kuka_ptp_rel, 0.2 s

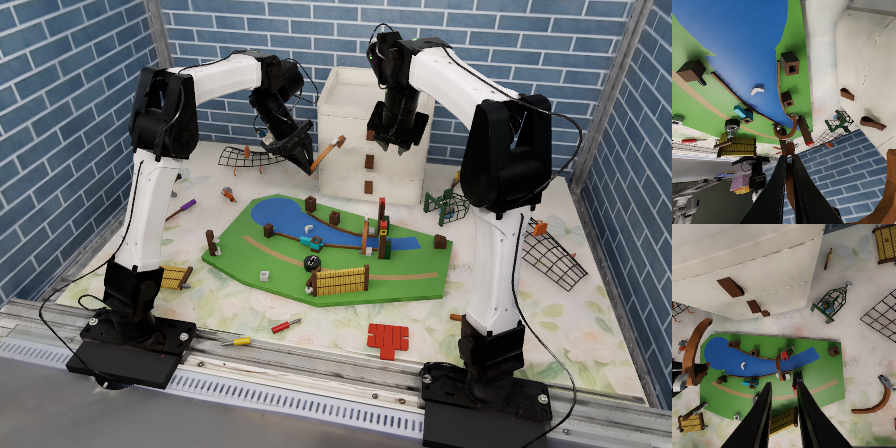R joints 34 103 106 -67 12 40, 374 -104 249, 46 6 -88, -15 -98 -14, 26. L joints -20 122 114 -73 29 -79, 393 81 170, -2 -50 -86, 84 -48 26, 9. Camera -467 -153 704, 77 15 -62, 20 -98 0

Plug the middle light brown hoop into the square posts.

R: PTP_REL {A1 5.61, A2 3.64, A3 3.73, A4 1.67, A5 2.54, A6 8.64}
L: PTP_REL {A1 1.13, A2 2.19, A3 -0.09, A4 -0.31, A5 2.22, A6 -0.40}
L: GRIP(0.0)
